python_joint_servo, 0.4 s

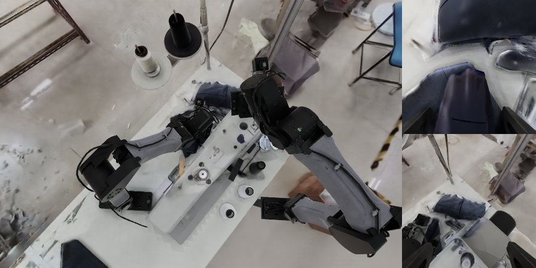R joints 41 84 93 -58 23 24, 327 -110 306, 70 10 -71, 14 -99 1, 90. L joints -46 106 58 -16 -18 -28, 319 60 23, 51 -8 -86, -23 -97 -5, 88. Camera 48 5 890, 25 4 -97, 5 -100 -2
right.servo_j([0.713, 1.468, 1.624, -1.013, 0.407, 0.416])
right.gripper.move(0.090)
left.servo_j([-0.806, 1.846, 1.005, -0.272, -0.311, -0.495])
left.gripper.move(0.088)

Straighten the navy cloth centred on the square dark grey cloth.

left.servo_j([-0.781, 1.882, 1.055, -0.296, -0.271, -0.420])
